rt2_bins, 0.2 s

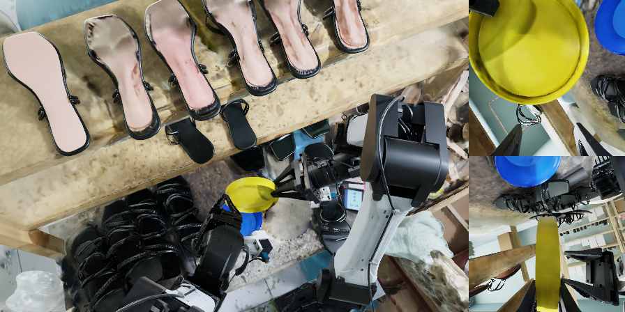R 249 -186 250, 21 85 -49, -89 38 27, 22. L 257 -53 268, 76 -39 -52, -27 55 -79, 56. Camera 60 4 1056, 35 -16 -92, -41 -91 0

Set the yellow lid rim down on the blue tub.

0 125 131 115 122 103 135 211 128 145 133 120 152 132 78
